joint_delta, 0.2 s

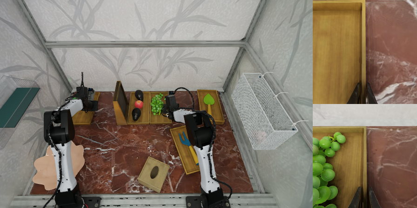R joints 18 134 88 7 14 10, 584 -159 20, 78 0 -62, 1 -100 1, 13. L joints 6 137 103 -23 5 6, 581 358 20, 56 -1 -83, -1 -100 1, 11. Camera -122 -61 886, 64 0 -77, -1 -100 0

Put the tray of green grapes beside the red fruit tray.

R499499501499496503522 L501502503498503504489
